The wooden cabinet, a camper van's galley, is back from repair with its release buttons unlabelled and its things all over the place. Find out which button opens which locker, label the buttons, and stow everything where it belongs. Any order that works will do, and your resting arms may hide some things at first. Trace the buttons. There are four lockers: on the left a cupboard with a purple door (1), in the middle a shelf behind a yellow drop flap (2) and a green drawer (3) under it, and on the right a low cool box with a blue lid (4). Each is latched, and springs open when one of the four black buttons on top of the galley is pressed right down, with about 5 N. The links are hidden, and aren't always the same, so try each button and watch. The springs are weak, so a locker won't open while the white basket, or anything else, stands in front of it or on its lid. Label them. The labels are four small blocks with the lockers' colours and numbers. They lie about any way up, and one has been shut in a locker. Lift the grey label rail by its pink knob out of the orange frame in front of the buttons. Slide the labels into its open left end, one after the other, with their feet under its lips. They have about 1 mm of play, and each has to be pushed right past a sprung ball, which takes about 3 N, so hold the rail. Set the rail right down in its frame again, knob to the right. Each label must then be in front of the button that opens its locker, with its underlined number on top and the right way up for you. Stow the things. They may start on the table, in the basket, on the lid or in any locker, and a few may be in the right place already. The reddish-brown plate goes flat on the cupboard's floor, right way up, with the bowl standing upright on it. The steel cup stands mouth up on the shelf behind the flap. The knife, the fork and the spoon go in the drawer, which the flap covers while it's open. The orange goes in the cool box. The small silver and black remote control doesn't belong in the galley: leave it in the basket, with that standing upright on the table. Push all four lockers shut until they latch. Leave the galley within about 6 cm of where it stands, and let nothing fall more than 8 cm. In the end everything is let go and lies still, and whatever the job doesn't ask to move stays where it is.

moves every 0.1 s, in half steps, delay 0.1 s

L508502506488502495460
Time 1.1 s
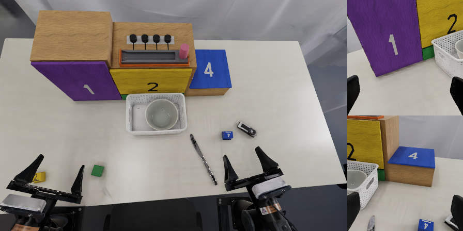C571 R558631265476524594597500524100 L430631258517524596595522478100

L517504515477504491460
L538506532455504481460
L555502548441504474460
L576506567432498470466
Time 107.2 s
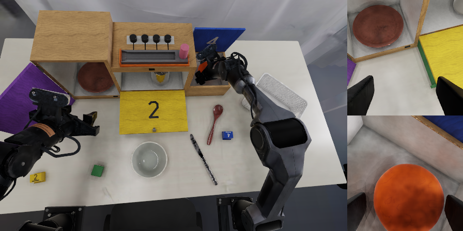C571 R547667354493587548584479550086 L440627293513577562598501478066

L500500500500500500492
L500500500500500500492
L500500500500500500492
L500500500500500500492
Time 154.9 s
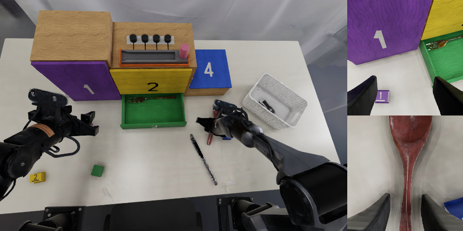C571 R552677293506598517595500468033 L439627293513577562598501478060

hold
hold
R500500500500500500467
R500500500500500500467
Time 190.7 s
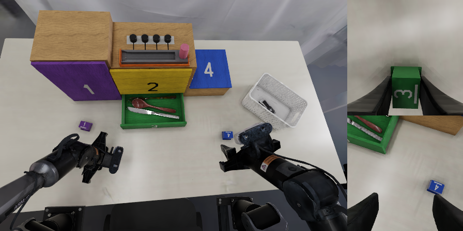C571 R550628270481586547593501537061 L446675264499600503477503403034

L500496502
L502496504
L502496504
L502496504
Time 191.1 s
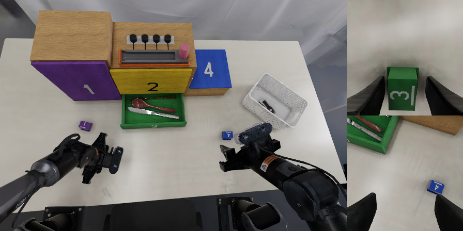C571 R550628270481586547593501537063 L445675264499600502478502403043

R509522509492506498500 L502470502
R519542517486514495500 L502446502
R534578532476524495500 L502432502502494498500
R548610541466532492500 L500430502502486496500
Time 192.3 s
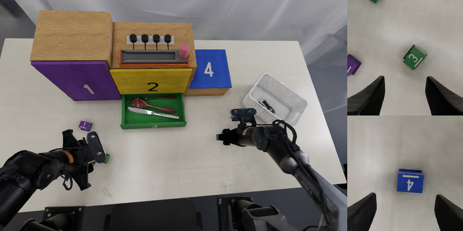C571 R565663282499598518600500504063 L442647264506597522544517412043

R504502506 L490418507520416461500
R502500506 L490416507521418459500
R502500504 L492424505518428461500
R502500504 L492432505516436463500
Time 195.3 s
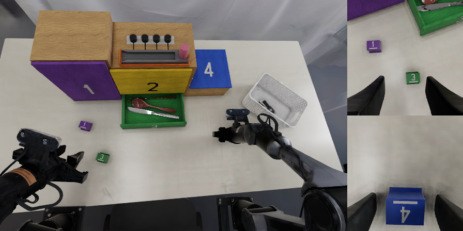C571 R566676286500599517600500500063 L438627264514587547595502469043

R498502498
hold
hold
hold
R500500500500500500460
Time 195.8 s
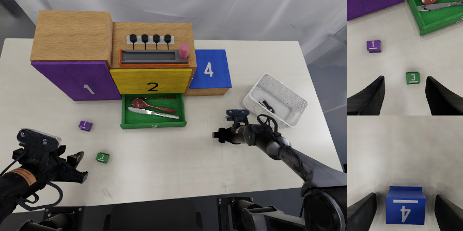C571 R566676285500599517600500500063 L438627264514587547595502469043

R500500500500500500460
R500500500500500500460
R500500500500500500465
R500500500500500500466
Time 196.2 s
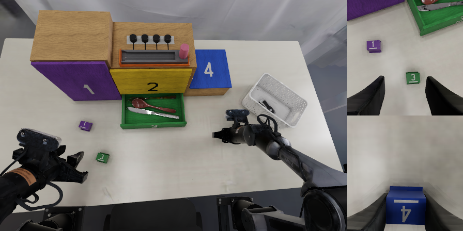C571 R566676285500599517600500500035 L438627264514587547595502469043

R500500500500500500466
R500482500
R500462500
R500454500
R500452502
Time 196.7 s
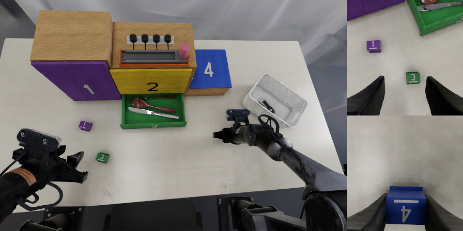C571 R566674285500599517600500500035 L438627264514587547595502469043

R502466504
R502478506
R501486508
R501486508
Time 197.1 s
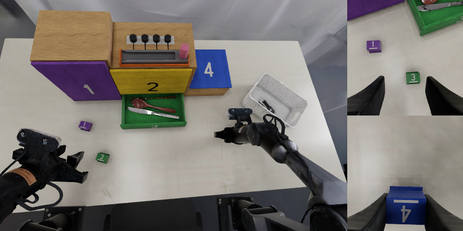C571 R566670284500599516600500500035 L438627264514587547595502469043

R501486508
R501488508
R502490506
R502494504
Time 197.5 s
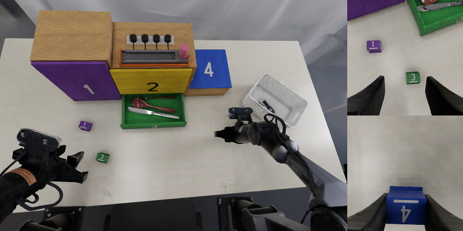C571 R566669285500599516600500500035 L438627264514587547595502469043

hold
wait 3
R478500493498486500490
R459500487496472500490
R421500475492446498490
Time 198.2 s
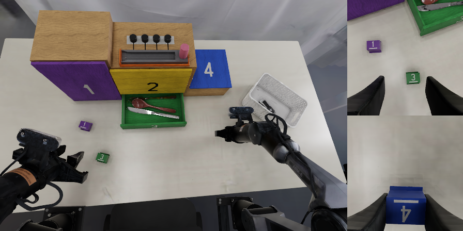C571 R565669285500599516600500503035 L438627264514587547595502469043

R396500465488428497490
R378500458486416499490
R373500454486412499490
R371502450488412499490
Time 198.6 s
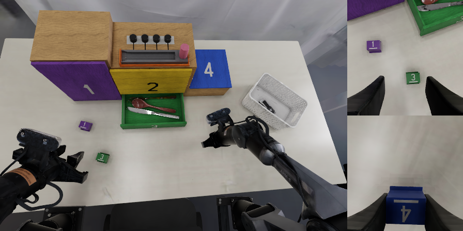C571 R550668281496599511591499541035 L438627264514587547595502469043

R371504448488412499490
R371506446490410501490
R369506444492410501490
R369506442494410504490
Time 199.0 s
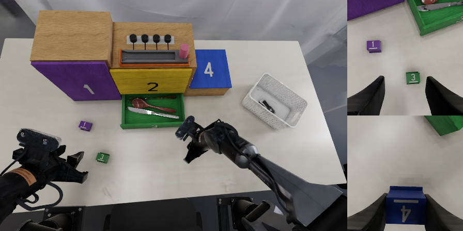C571 R528667274492600504559502580035 L438627264514587547595502469043

R368504440494410504490
R368504438496410506490
R366504437498410506490
R368504436499410508490
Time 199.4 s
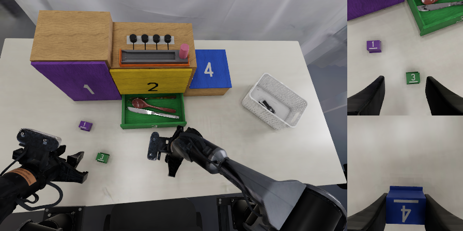C571 R506667266489599498512504599035 L438627264514587547595502469043

R368504436499410508490
R372508436501410508490
R376512436501412508490
R401522444502420506490
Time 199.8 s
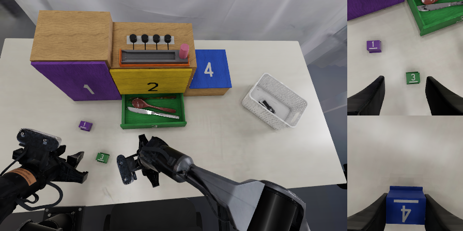C571 R483667258486599493462501593035 L438627264514587547595502469043

R425532453500430504490
R458536467498450502490
R479536479498464500490
R493534486498482498490
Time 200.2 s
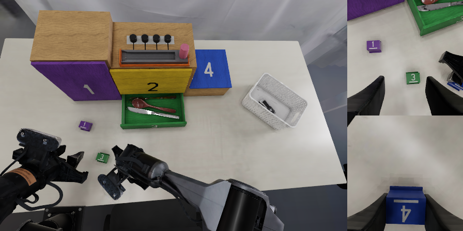C571 R471671252487599490432498573035 L438627264514587547595502469043

R495536490498490500490
R495526490
R495518490
R499512490
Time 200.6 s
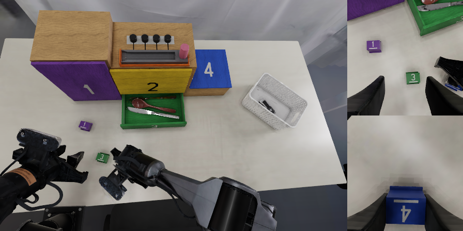C571 R471675252488599489428499569035 L438627264514587547595502469043

R501512490
R501512488
R501512488
R501510490
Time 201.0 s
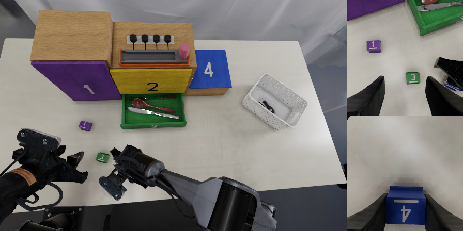C571 R471675252487599488428499569035 L438627264514587547595502469043

R502506494
R500504496
R500502500
hold
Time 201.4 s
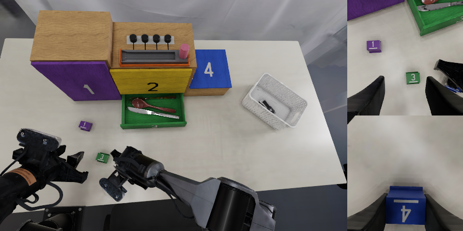C571 R471676250488598487427500569035 L438627264514587547595502469043

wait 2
R500498502500500500519
R500498500500500500519
R500498500500500500517
hold
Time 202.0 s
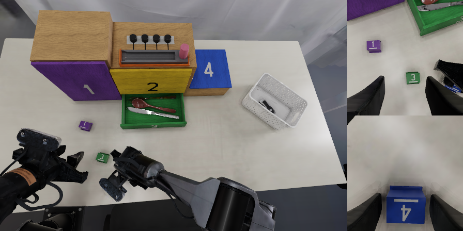C571 R471676250488598487427500568053 L438627264514587547595502469043

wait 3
R504474504
R505450508
R507440508
R507438510
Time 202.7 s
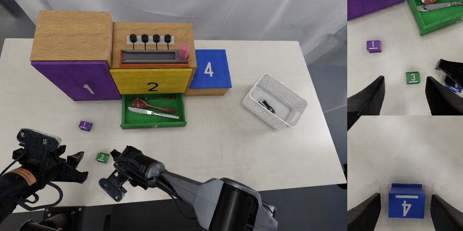C571 R471673250488598487427500568054 L438627264514587547595502469043

R505460510
R503478508
R504488506
R504492506
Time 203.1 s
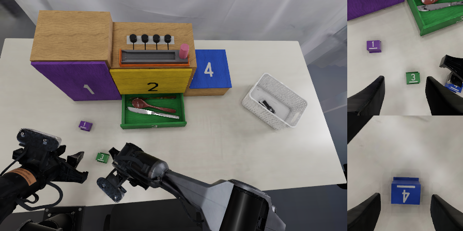C571 R471667251487598487427500568054 L438627264514587547595502469043

R502492506
R502492506
R500496504
hold
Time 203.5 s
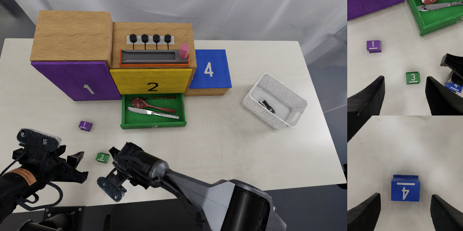C571 R472667252488598487427499568054 L438627264514587547595502469043

hold
hold
R503494510500516506460
R509488519499530512460
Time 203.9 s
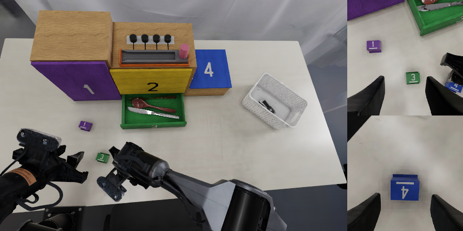C571 R472666252487598488427499569047 L438627264514587547595502469043

R516490535499552522460
R517494547498570530480
R519500555496582534500
R518504559496586536500
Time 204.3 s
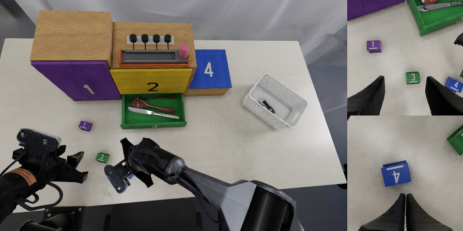C571 R475664258474596493450493586000 L438627264514587547595502469043

R520506559496588538500
R520506559498588538500
R522506560498590538500
R524504560500590538500
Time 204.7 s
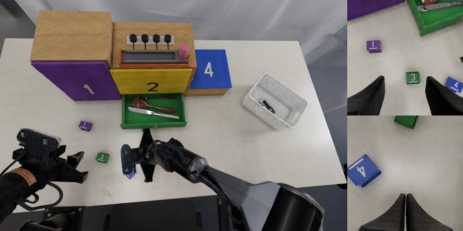C571 R479665266456589508497490599000 L438627264514587547595502469043

R528500562502592536500
R530498564504592534500
R530496560504590532500
R529496554506586530500
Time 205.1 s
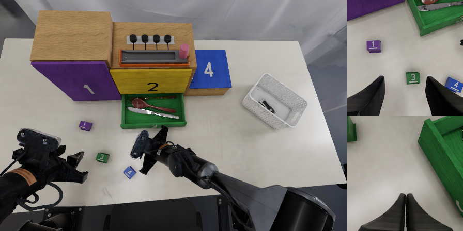C571 R483665276450580533548494588000 L438627264514587547595502469043

R524498538506572524500
R520504529507560518500
R510520527505538508500
R502532528504524502500
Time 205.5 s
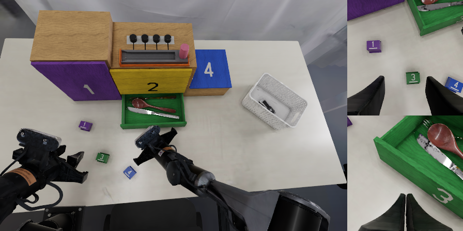C571 R485664282455571554577501563000 L438627264514587547595502469043

R490542533502510500500
R481542541
R485530547504502498500
R493516552506504498500
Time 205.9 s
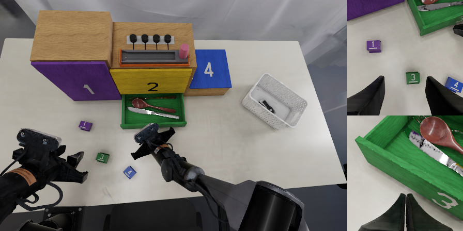C571 R483670287458571556582502558000 L438627264514587547595502469043

R498506566508508501500
R499504578508510501500
R498502600510514501500
R497502614510516501500
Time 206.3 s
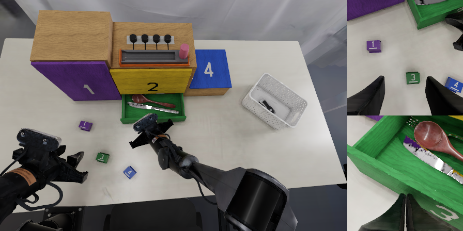C571 R482671297460569560584502554000 L438627264514587547595502469043

R499502616510516501500
R501502612510516501500
R502502590508514501500
R503502572508510499500
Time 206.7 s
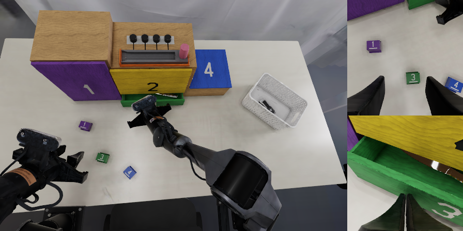C571 R480671315464566566588502547000 L438627264514587547595502469043

R505502554504506498500
R505504544
R506504530
R508502525504504496500
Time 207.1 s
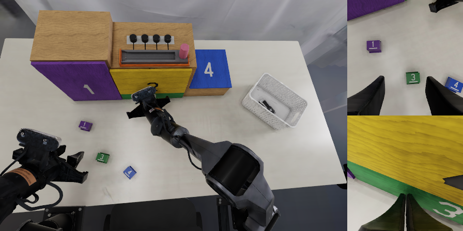C571 R479671321464565567589503545000 L438627264514587547595502469043

R512500525506506496500
R514498525506506496500
R514498525506506496500
R514498525506506496500
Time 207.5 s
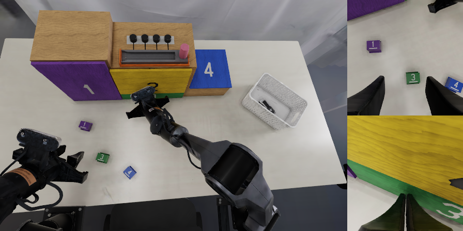C571 R479671321464566566589503545000 L438627264514587547595502469043

R514498525508506499500
R514498525508506499500
R514498525508506499500
R516498525508506497500
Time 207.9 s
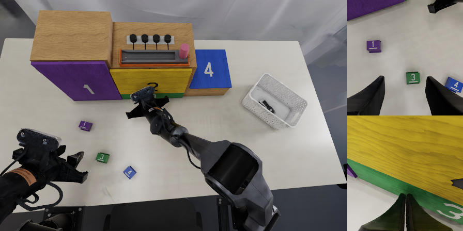C571 R478671321464566566589503546000 L438627264514587547595502469043

R516498525506506496500
R516496525508506497500
R518498499506506496500
R520498475506506496500
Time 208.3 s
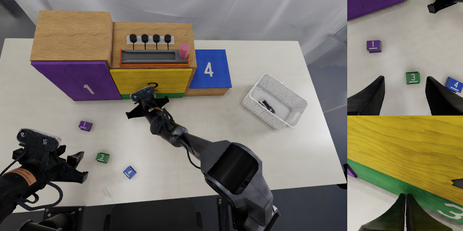C571 R478671321464566566589503546000 L438627264514587547595502469043

R521500453506506496500
R512500437506504498500
R511486453502494498500
R516472475498488496500
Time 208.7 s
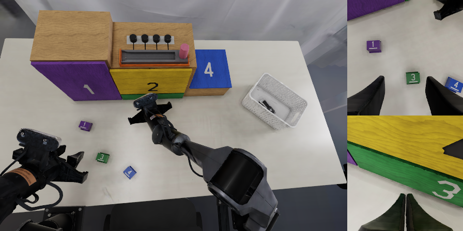C571 R481671315466565568590502543000 L438627264514587547595502469043

R536434496498480498500
R556406506498476498500
R572384505500472498500
R578374503502470498500
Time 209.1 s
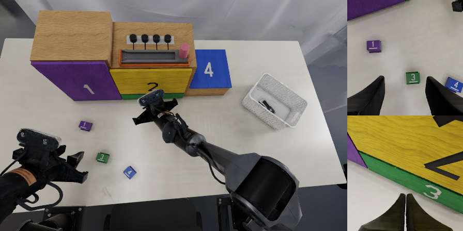C571 R487658314458565563586505551000 L438627264514587547595502469043

R578372499504470498500
R578372497506472498500
R578374497508474499500
R578372501508474499500
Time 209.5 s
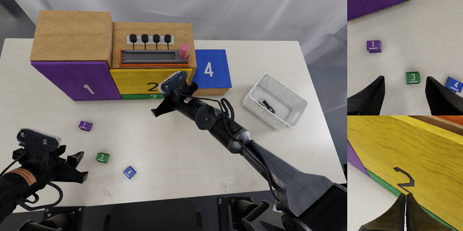C571 R500635316448563558577505563000 L438627264514587547595502469043

R577372521510476499500
R578378537510480499500
R567402550510484499500
R554424558508486499500
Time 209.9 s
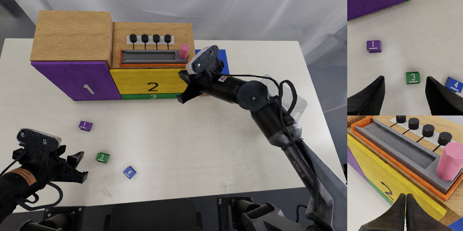C571 R513613321441559555570503572000 L438627264514587547595502469043

R533456552506490498500
R519482545502494500500
R506500526
R499506514
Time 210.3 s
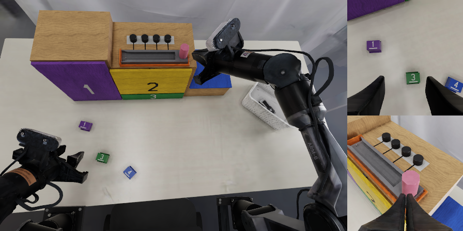C571 R519604329439557555567500574000 L438627264514587547595502469043

R498506506
R496506506
R496504506
R498504504
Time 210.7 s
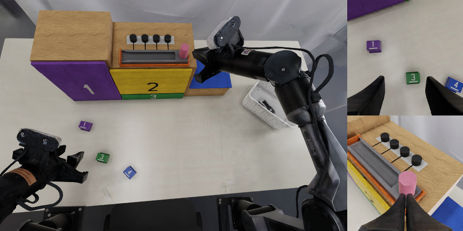C571 R519605330438557554566500575000 L438627264514587547595502469043

hold
hold
hold
hold
